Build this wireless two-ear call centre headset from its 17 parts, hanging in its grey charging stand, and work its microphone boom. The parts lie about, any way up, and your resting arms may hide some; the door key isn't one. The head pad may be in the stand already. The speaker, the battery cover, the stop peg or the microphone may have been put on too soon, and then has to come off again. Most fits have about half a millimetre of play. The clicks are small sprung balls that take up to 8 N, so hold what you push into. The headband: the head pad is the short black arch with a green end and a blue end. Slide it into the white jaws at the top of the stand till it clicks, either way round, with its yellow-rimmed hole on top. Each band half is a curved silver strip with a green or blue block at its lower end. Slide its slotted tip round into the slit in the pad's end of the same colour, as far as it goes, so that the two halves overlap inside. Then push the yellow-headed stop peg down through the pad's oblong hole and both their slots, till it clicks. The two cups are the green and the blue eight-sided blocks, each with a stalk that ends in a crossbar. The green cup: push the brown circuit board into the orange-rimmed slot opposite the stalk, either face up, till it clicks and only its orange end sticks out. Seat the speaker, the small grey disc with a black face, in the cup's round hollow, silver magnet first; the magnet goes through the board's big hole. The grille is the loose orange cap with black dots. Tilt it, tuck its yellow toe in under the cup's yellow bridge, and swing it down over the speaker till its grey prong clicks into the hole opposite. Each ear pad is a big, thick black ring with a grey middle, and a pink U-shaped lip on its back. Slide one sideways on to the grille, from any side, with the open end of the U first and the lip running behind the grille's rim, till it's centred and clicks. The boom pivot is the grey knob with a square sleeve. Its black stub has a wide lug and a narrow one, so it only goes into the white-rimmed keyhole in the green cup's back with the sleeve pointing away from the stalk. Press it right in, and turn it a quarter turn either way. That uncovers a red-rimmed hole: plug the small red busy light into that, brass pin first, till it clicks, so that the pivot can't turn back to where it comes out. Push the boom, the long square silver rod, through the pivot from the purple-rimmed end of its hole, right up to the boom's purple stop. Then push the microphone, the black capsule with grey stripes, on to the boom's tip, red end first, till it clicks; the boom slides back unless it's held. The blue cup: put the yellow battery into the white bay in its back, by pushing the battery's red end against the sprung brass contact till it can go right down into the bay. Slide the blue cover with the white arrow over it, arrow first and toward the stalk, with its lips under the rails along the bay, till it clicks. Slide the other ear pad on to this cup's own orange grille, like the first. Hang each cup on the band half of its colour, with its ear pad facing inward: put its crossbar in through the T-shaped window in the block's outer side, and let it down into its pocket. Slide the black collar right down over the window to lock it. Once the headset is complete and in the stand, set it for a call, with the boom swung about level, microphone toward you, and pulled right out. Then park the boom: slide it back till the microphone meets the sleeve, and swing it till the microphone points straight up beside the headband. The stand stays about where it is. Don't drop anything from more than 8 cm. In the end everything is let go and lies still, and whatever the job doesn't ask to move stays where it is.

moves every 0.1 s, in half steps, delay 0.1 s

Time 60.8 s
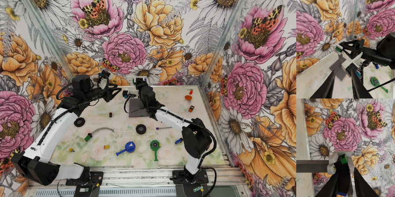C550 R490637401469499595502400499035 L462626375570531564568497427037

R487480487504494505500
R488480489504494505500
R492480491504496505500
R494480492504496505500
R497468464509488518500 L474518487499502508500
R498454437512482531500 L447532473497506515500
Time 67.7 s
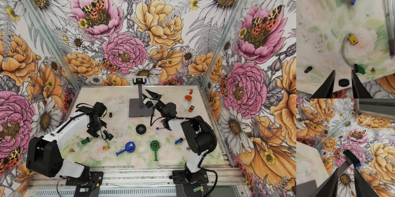C550 R500648388428466560562430535035 L426698339496600501448499415037

hold
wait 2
L507522518509498498500
L513546536516498495500
L511548532516498495500
L505564516507498497500
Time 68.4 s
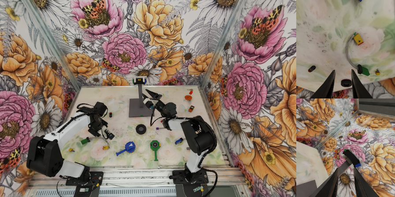C550 R500648388428466560562430535035 L428702342497600506447504415037

L504564505503498497500
L500570497
L499554496497498500500
L499544496
L498538494498498501500
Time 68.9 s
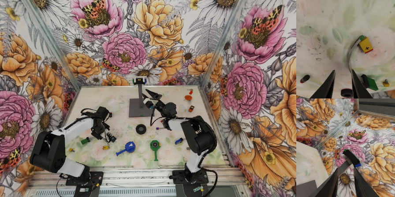C550 R500648388428466560562430535035 L428712343498600507447505415037

L497538487
L496536485494498502500
L494528487
L493524485494496502500
L492524481494496502500
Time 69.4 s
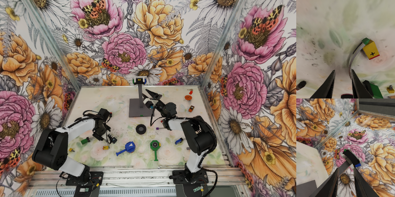C550 R500648388428466560562430535035 L428716342498600506447504415037

L491526479493496503500
L490528475493496503500
L491522479493496503500
L492516483494498502500
L493512485
